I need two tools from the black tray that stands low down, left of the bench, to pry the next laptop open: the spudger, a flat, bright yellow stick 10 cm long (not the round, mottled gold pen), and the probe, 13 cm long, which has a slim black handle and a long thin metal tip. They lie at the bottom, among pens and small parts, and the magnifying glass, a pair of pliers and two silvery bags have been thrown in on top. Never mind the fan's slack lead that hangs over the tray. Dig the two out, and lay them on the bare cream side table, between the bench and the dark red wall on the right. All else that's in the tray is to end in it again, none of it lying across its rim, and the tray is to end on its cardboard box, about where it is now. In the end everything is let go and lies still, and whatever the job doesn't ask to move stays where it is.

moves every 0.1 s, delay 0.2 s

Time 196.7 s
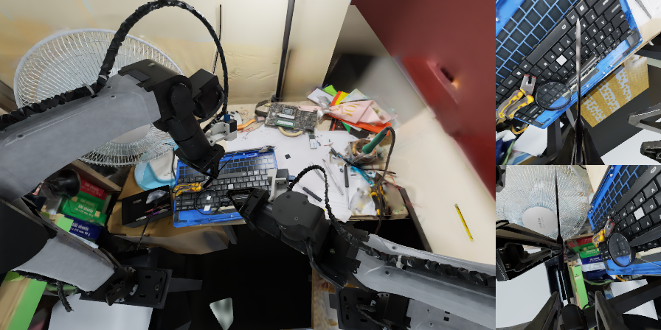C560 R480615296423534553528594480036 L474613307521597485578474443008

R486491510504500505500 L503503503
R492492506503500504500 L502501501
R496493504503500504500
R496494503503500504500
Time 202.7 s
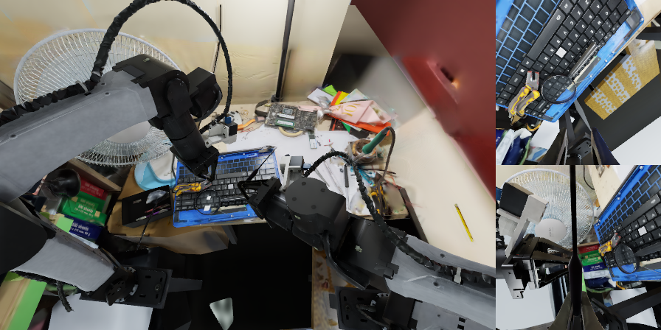C560 R499601295434544561540589479009 L474615304515598487561481423025

R583500466486498464500 L526516522535528498500
R583499465486496466500 L527514523533526496500
R582500462486495467500 L528512524532524495500
R578503459484491468500 L527514525529520494500
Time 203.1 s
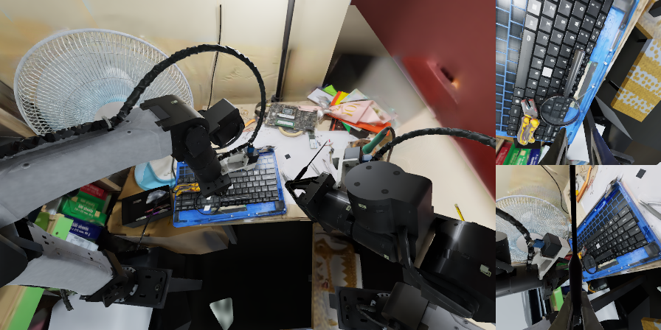C560 R521593292450559563558577474009 L479624300512599499536495407025

R573503457483488469500 L526515525527517494500
R570503458483487471500 L522517526523512494496
R566503459483485473500 L520519526519508494500
R565508462482484473500 L513518525515503496500
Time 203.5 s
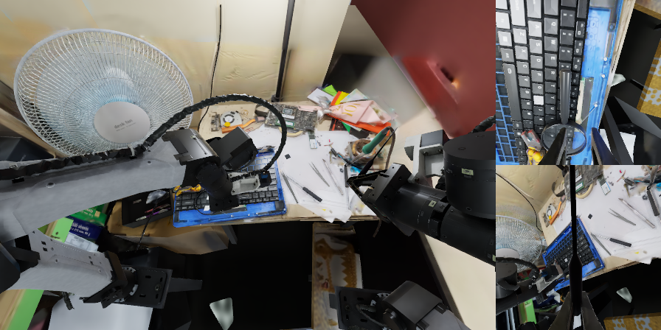C560 R548586289472572563575558468009 L484633298514599509516507401024

R562511467482483474500 L508517522511500498500
R561518470480481476500 L506508521510499498500
R560522474479480479500 L506500521510499497500
R558529478477478482500 L506496521510499497500
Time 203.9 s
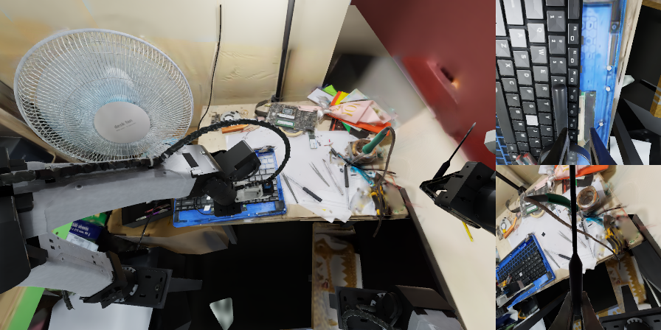C560 R581587283504586551587522457009 L485641299514598511512510401022

R556533482477477484500 L505496520510499497500
R553540484476476486500 L505496519510499497500
R554547485475477488500 L504496519510498497500
R551553488475478490500 L504496517509498497500
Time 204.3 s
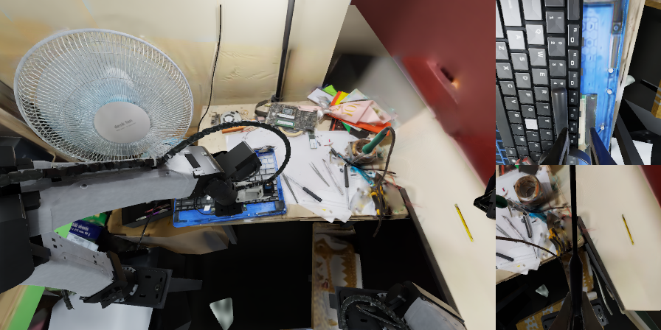C560 R605598279517594529593494465009 L485641300515598514511512401022

R551553490476479491500 L504495513507499498500
R545556493480482493500 L504495509504499498500
R540558495483485495500 L502496505
R527557496488489498500 L501497503
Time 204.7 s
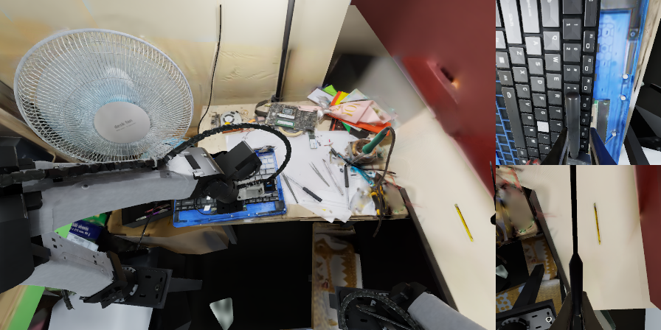C560 R622613276524597510596478482009 L486641303516597519512517402022

R518554498492492501500 L501497501
R507547498496495504500 L501497501
R500543498498497506500 L501497500
R491534496498498508500 L501497500
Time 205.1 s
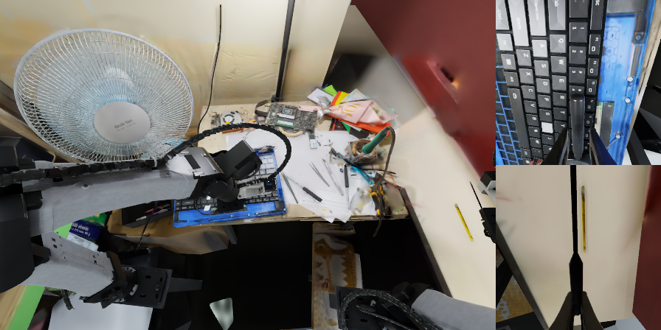C560 R632633274528596500596472492009 L486641304516597520512518402022

R485528494498498510500 L501497500
R483519495498499510500 L501497500
R482513496499499510500 L501498500
R481510496499499510500 L501498500
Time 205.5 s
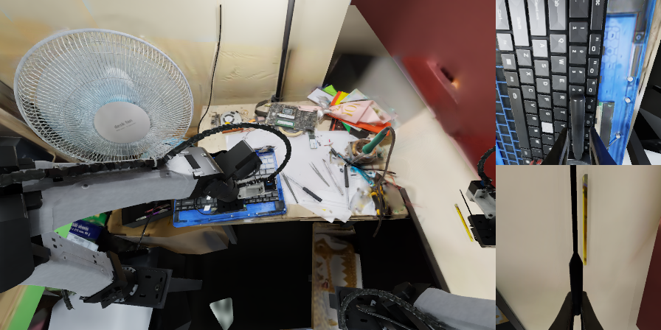C560 R634639273528596498596472493009 L486641304516597520513518402022

R480509496499499510500 L500498500
R479509495498499511500
R479510495498499511500
R480509494498499510500
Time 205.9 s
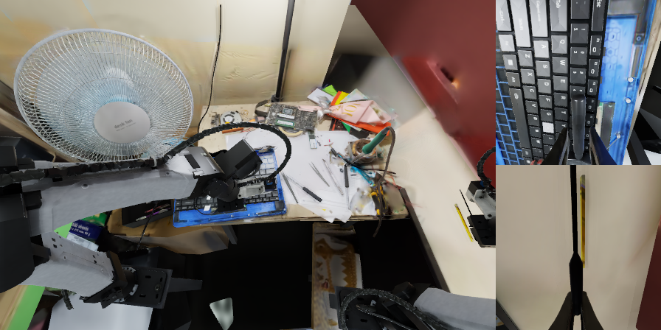C560 R634639273529596499596471493009 L487640304516597520513518402022

R482507495499499509500
R487504497499500506500
R493501499500500504500
R497500500
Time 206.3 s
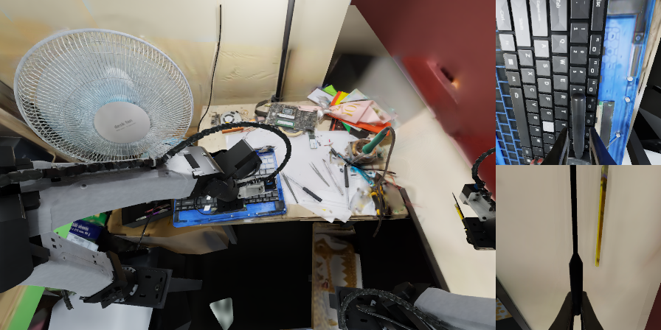C560 R630641272521598498597479494009 L486640304516597520513518402022

hold
hold
R502499501
R502499501
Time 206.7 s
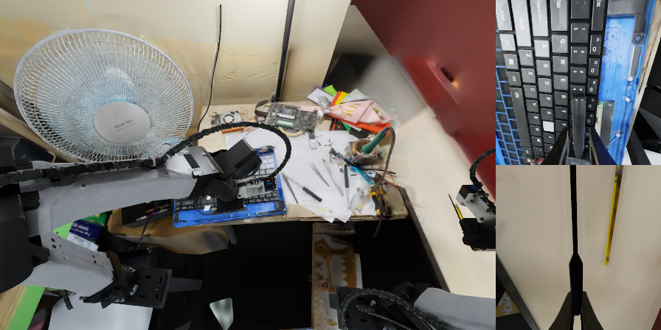C560 R628641272519598497598481494009 L486640304516597520513518402022

R502499501
R502499501
R502499501
R502499501
R502499500
R506505502501500498490 L501507502499498501500
R509510504501500497492 L502514504497496502500
R509514503 L503518504497496503500
R505515499 L502522503496497505500
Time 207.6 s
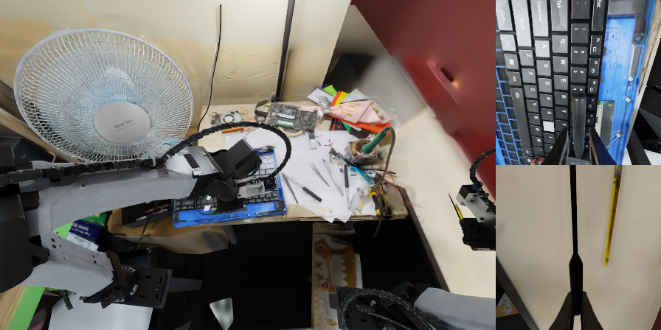C560 R630642273520598498598480494009 L487640304517596520513518403022

R502513496499500500492 L500520500496498504500
R500511496 L500514500497498503500
R500507497 L499510499498498502478
R499505497 L499510499498498502478
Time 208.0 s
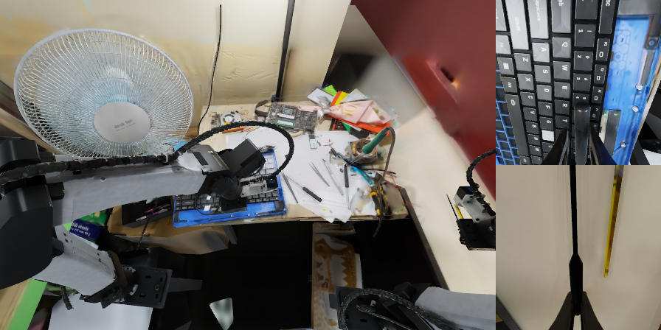C560 R631646273520598498598480493009 L487643305514597519514517402022

R499503497 L498511499498498502494
R499503497 L495512497497498503500
R498503497 L496512497497498503500
R498503496 L496512496497499503500
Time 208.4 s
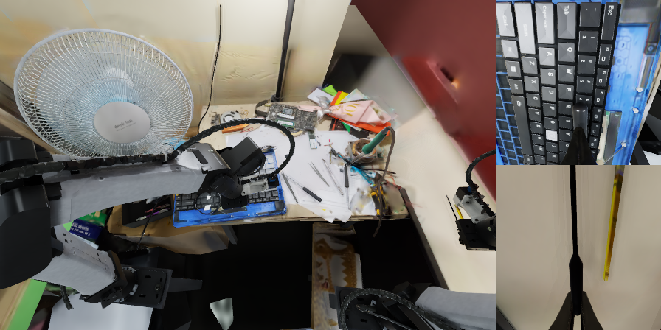C560 R631646273520598498598480493009 L488642306515597519514517403000

R499503497499499500520 L496512496497499503500
R500501498499500500520 L496512496497499503500
R501500499499500500516 L496512496497498503500
L496512496497499503500
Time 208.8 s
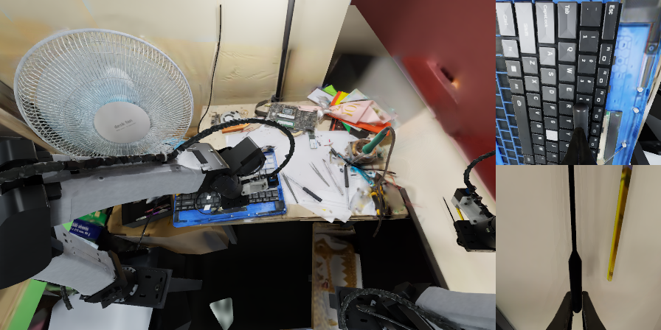C560 R630647272520598498598480494027 L488642306515597519514517403000

L496511496498499503500
L496510497498499503500
L496509497498499503500
L496509497498499503500
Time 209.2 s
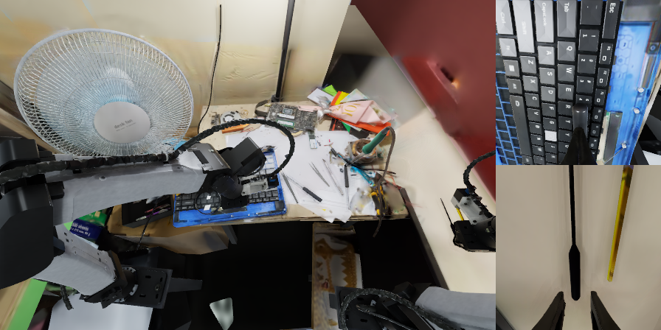C560 R630647272520598498598480494027 L488642306515597519515517403000

R493491496498500502500 L497509497
R486482492497501505500 L497509496
R484465494497501504500 L497509496
R485451497 L497509496
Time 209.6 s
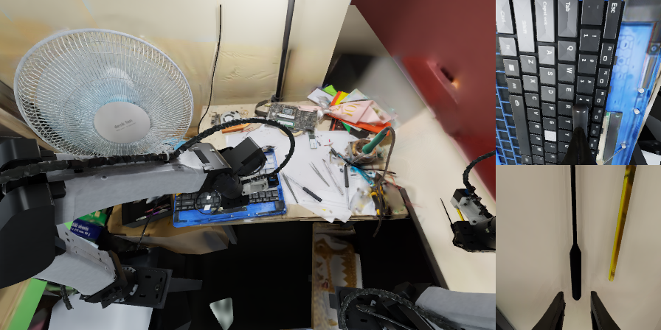C560 R628646271516599495598483495027 L488642306514597519516516403000

R492448504502500497500 L497509497
R496453507504500496500 L497509497
R495471504502501498500 L497509496
R495485501 L497509496
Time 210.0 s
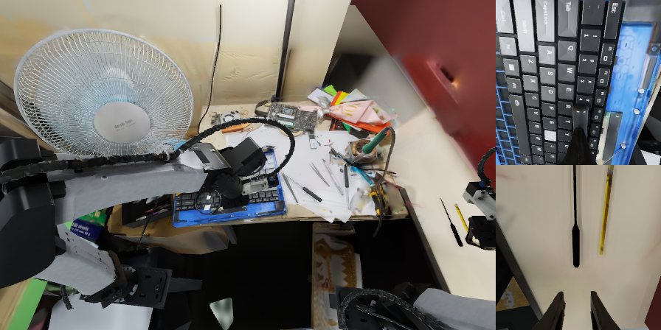C560 R628632272520598497598480495027 L488642306514597519516516403000

R495493500 L497509496
R497494501 L497509497
R498493503 L497509497
R499493503 L497509496
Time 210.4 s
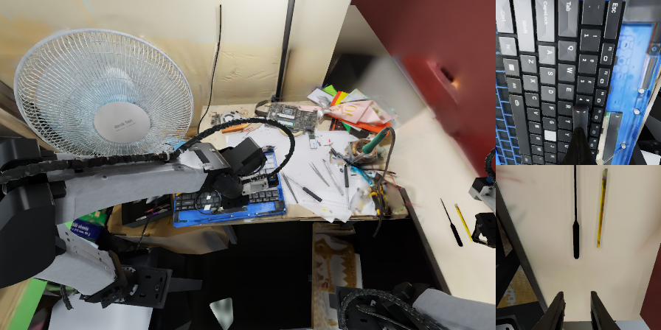C560 R627630271518598496598482495027 L488642306514597519516516403000

R500493503 L497509496
R501494502 L497509496
R500496502 L497509496
R500499501 L497509496
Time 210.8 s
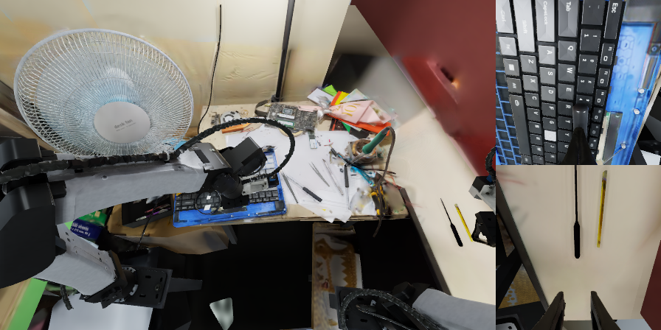C560 R627629272519598497598481494027 L488642306514597519516516403000

L496509497
L497509497
L497509496
L496505496499500501500
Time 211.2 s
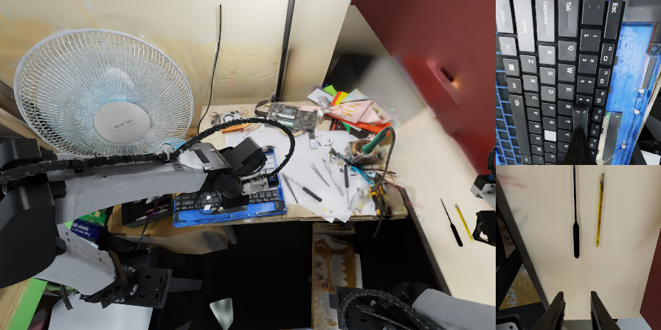C560 R627629272519598497598480494027 L488642306514597519516516403000

L495501496500499500500
L495497496501499500500
L494494496502499499500
L494494496502500499529
L494494496501500499529
L496493497501500499519
L500490499
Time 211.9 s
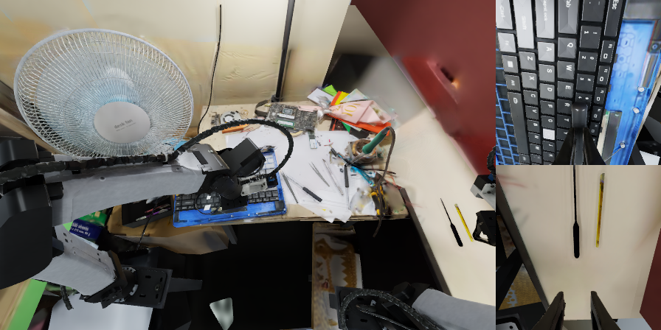C560 R627629272519598497598480494027 L487643305513597518517516403028

L500490500503500498500
L500490500503501498500
L500491500502501498500
L501492501
L502498501
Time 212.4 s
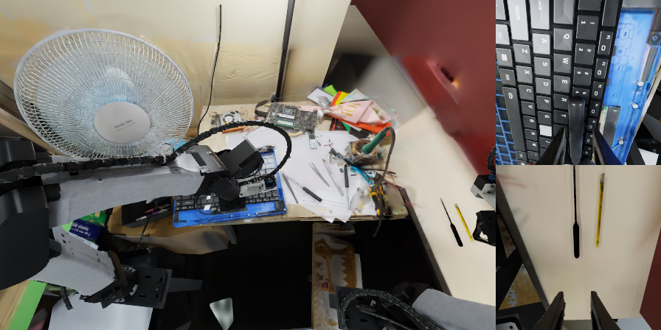C560 R627629272519598497598480494027 L486642305514597519518517403028

L502505501500501501500
L502508502499500502500
L502511503498500503500
L502513503498500503500
L503515503498500504500
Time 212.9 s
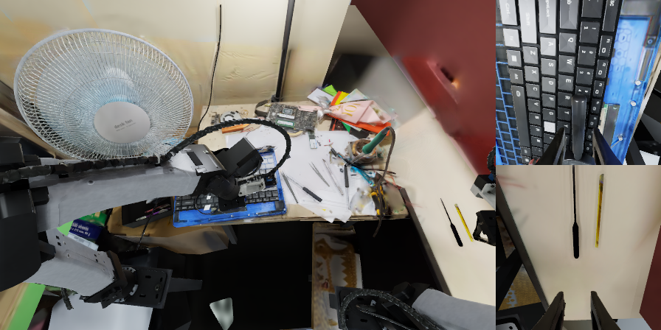C560 R627629272520598497598480493027 L486642305514597519518517403028

L504511504
L505507504
L505504504
L505503504
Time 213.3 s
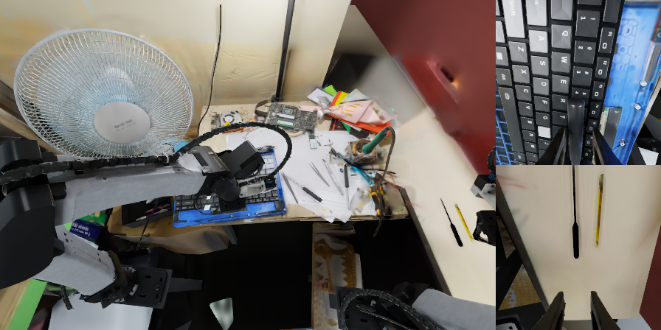C560 R627629272520598497598480493027 L486644305512598518517516403028

L504504504
L504504504
L503504503
L502502502
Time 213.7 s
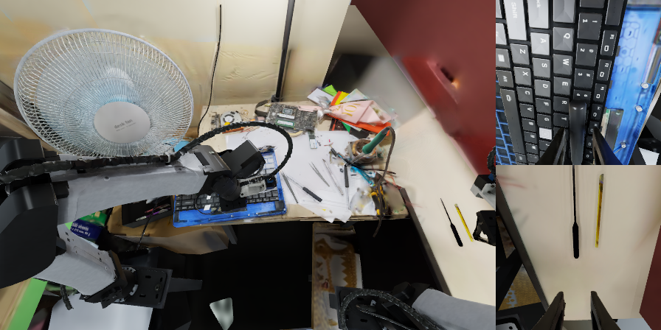C560 R627629272520598497598480493027 L487644305511598518517516403028

hold
hold
hold
hold
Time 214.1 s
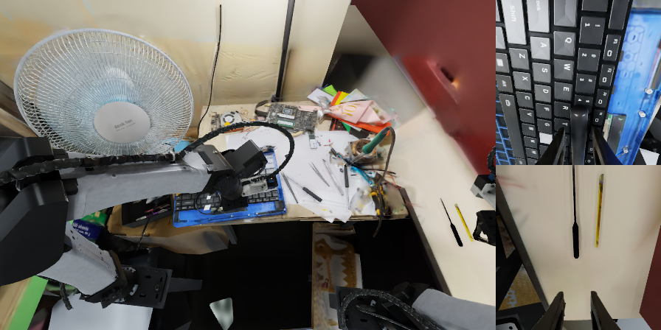C560 R627629272520598497598480493027 L487645306511598518517516403028

hold
L500501499500500500472
L500501500500500500472
L500501500500500500486
L499501500500500500486
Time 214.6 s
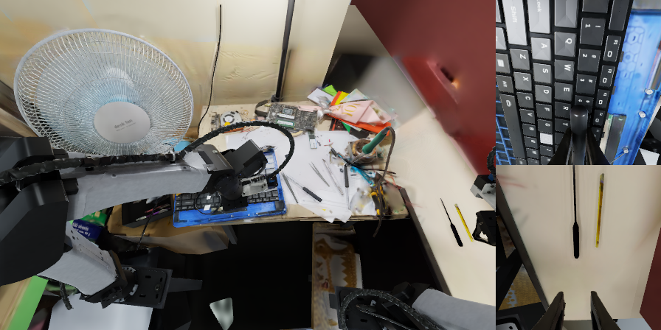C560 R627629272520598497598480493027 L487645306511598518517516403014

L500500500500500500486
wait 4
L497495497499500501490
L493489494497500502490
L493478494497500502490
L494468494
L500463498501501498490
L503462500503501496490
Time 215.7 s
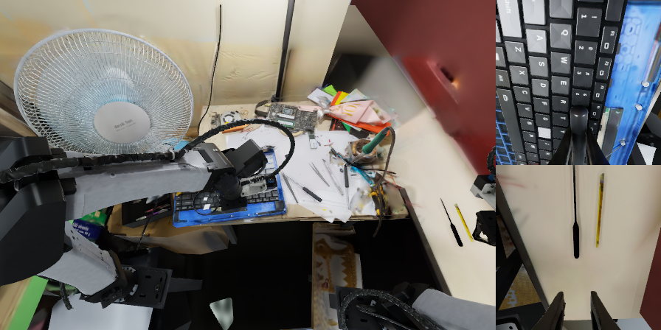C560 R627629272519598497598480493027 L486641305508598516517514402014

L502471500502500497490
L500480499
L498487498
L498489498
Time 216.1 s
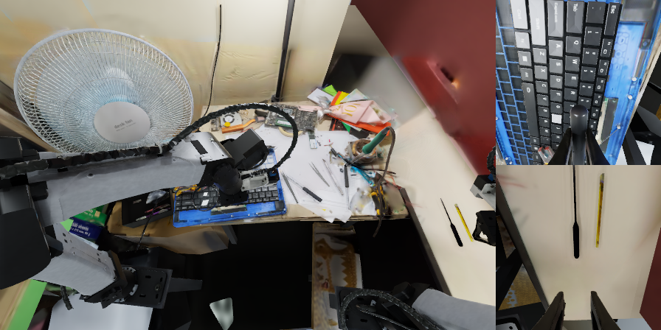C560 R627629272519598497598480494027 L487636306510598517517515403014

L499489498
L500488499
L501489500501500497490
L501490500502500497490
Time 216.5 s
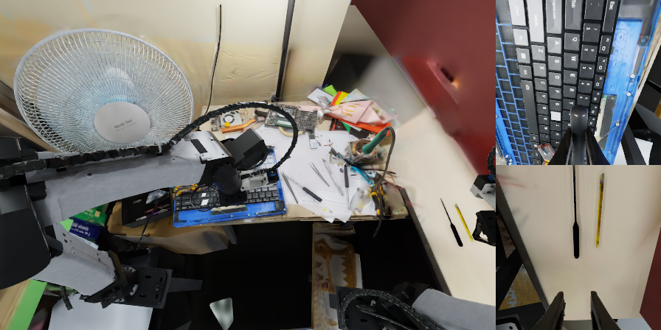C560 R627629272519598497598480493027 L486635305509598516517515403014

L501494500
hold
L500503500
L500503500
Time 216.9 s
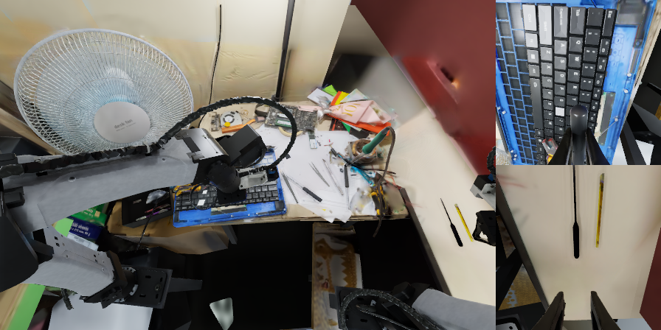C560 R627629272519598497598480493027 L487632305512598518517516403014

L500503500
L500503500
L500503500
L500503500
L500503500
L500503500
L499503500
L499503499
L499503499
L499503499
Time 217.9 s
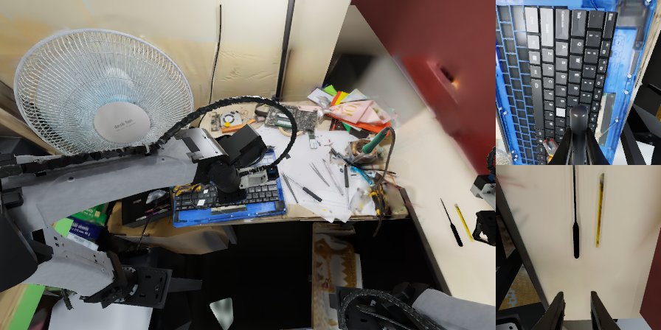C560 R627629272519598497598480494027 L487632305512597519518517403014

L498503499
L499503499
L499502499
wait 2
L492500500499501501490
L483500500499502501490
L466499499499504502490
L452494500500504501490
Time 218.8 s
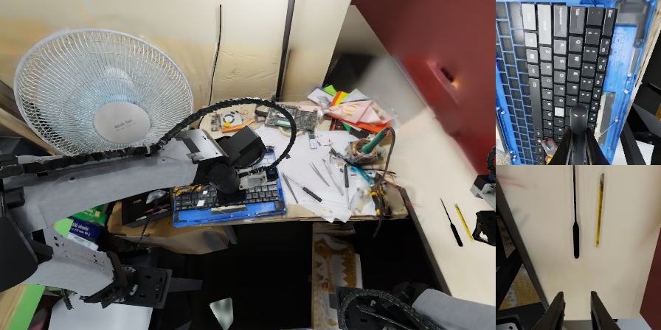C560 R627629272519598497598480494027 L483635305509598517518515403014

L439487501501505499490
L432484501501506499490
L426486499501507500490
L424490497499509501490
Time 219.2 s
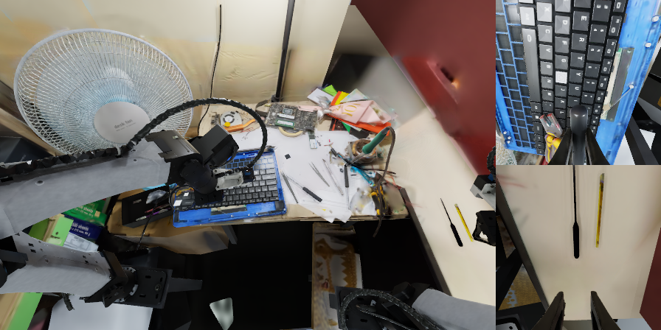C560 R627629272519598497598480494027 L465634306508598517520515403014

L424492495499510501490
L425492495499511501490
L426492497500511501490
L427492500502511501490
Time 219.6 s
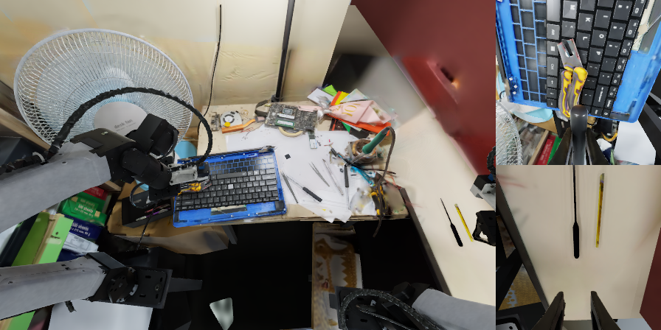C560 R627629272519598497598480494027 L435631308506598517523516404014

L426501508505508501490
L427509514507507502490
L442531521508505503490
L457550529510503503490
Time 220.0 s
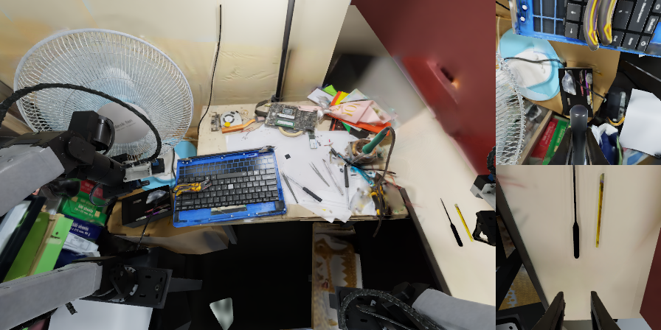C560 R627629272519598497598480494027 L411632310503598519527518405014

L483566529510503502490
L499569531511502501490
L508567532511502500490
L511565533511502500490
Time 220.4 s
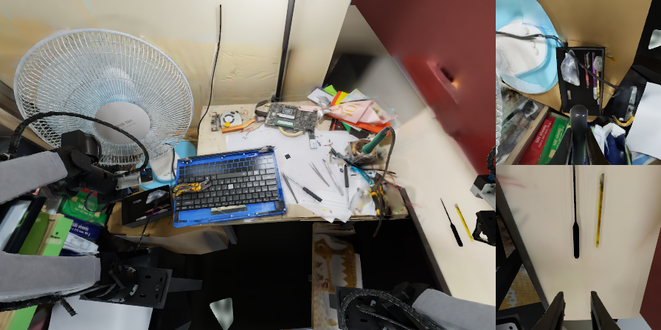C560 R627629272519598497598480494027 L402657312503598517528516405014

L511560529510501500490
L510555525508501500490
L507545522507500500490
L505539519505500500490
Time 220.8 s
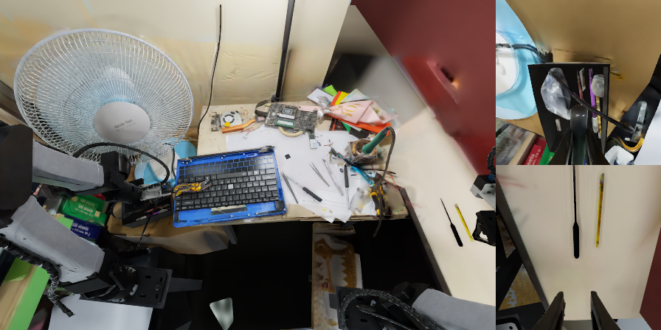C560 R627629272519598497598480494027 L406680314504599516526514404014

L502528518505500500490
L501521518505500500490
L504517512503500498490
L505514506
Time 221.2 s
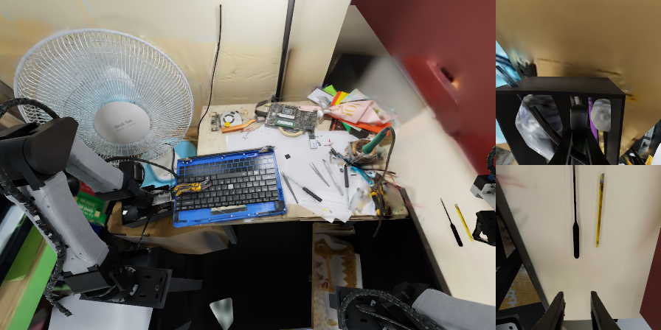C560 R627629272519598497598480494027 L407691316503599516526515405014

L505507506501501498514
L504503506501501498507
L504500506501501498505
L504500503
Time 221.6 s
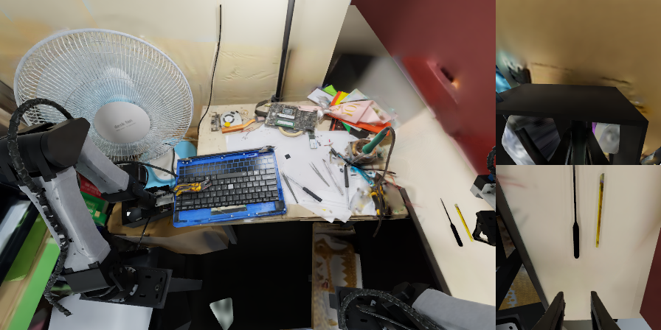C560 R627629272519598497598480494027 L407694317503599517526515405022

L505501500
L505501500
L505501500
L504501500
L503501500
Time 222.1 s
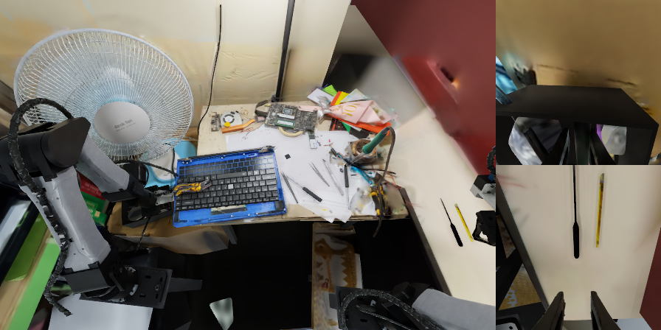C560 R627629272519598497598480494027 L407694317503598517526516405021

hold
hold
hold
hold
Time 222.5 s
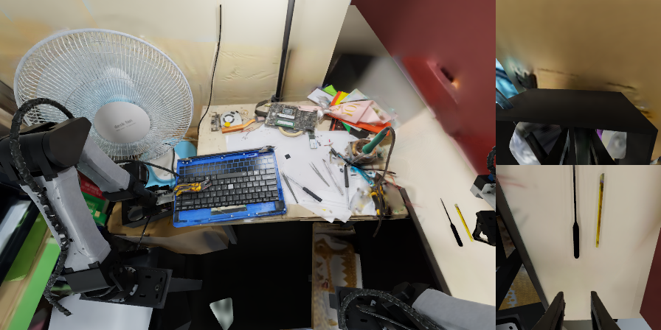C560 R627629272519598497598480494027 L408694318505598517526516405021

hold
L500489489496501499500
L502479479493501498500
L500456472492502498500
L498438470492503498500
L493426470493503498500
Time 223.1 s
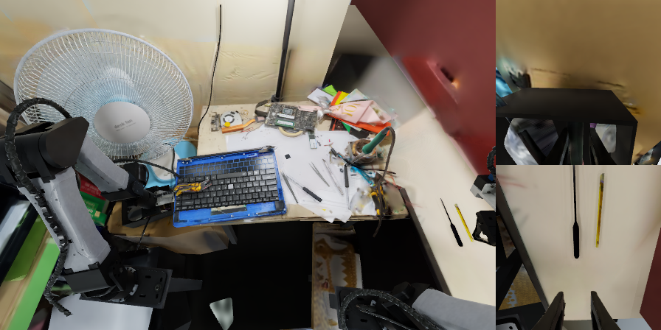C560 R627629272519598497598480494027 L409687314506599513525511404021

L490423470492503498500
L489425467491502497500
L490425467491502497500
L496424474493500498500
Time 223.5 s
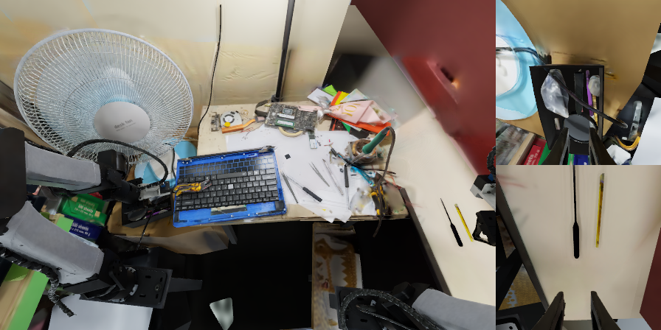C560 R627629272520598497598480494027 L405664311506599514526512404021

L504423478495499499500
L524433487497500501508
L541443494499499502508
L560463499500501503512
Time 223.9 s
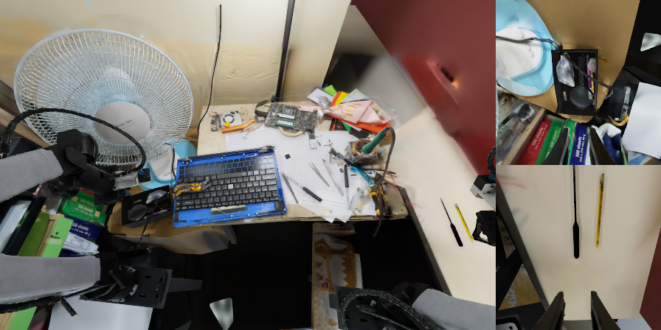C560 R627629272520598497598480494027 L406637311506598517526515404026

L564477503501499504508
L564486506502499504511
L562488510504499504508
L555494514505499503509
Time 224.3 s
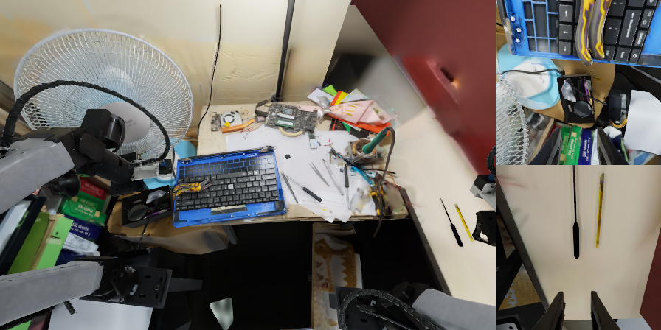C560 R627629272520598497598480494027 L431630311507599515514514402040

L550499517506500503505
L534509517506500502500
L523515519507500501500
L508516514506499501500
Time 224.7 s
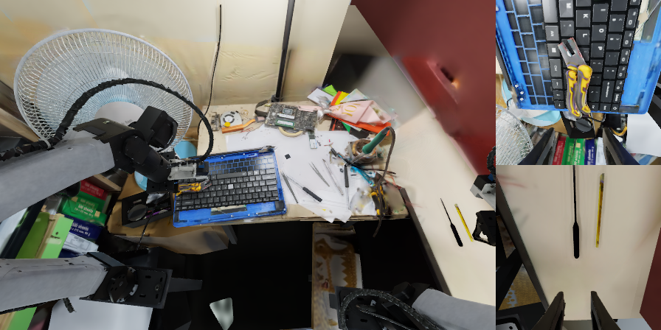C560 R627629272520598497598480494027 L448633311506599514508513401047

L499516508504498502500
L495511504503498503500
L495505505503499503500
L496500506504499502500
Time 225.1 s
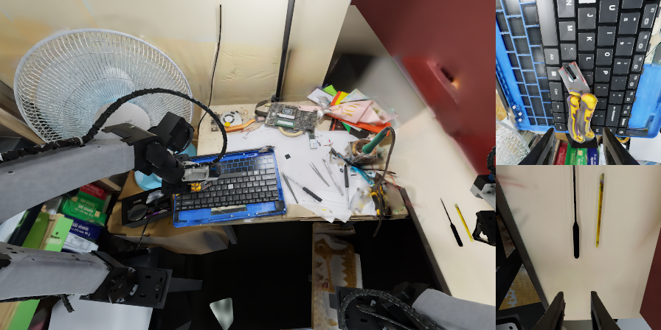C560 R627629272520598497598480494027 L450638313506599514508513401047

L496499505504499502500
L496499505504499502500
L495499505504500502500
L496499503503500502500
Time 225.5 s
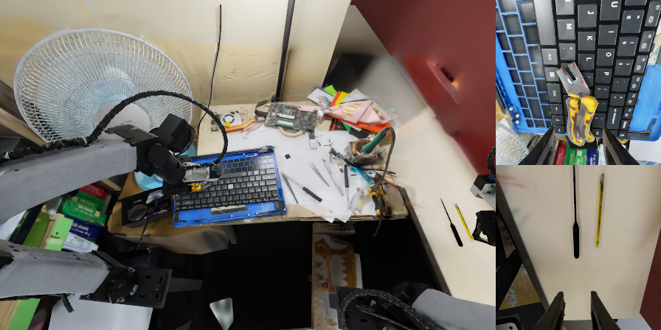C560 R627629272520598497598480494027 L450639313505599515508514401047

L497498502
L499497502
L500497501
L500497501
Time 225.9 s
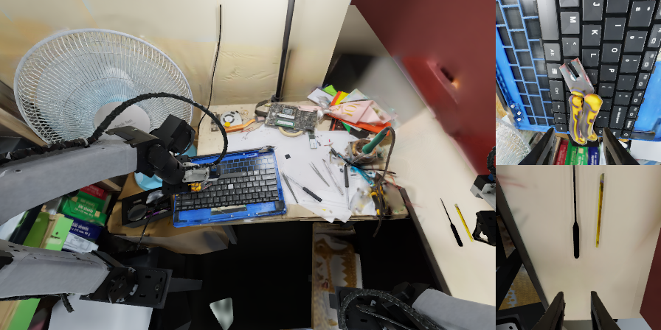C560 R627629272520598497598480494027 L449639314503599516509516402047

L500498500
hold
hold
hold
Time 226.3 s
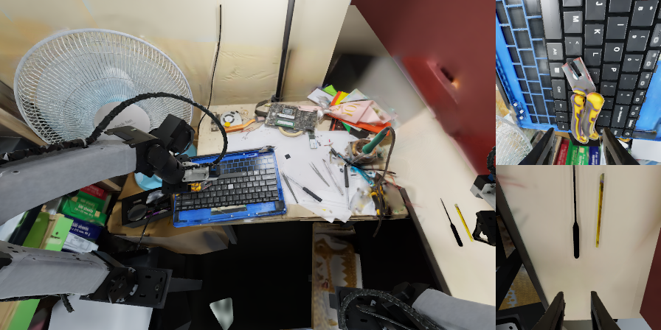C560 R627629272520598497598480494027 L449638314503598517509517402047

hold
L502503499499504501500
L503507498497508502500
L504512498496510503500
L505517498494510504500
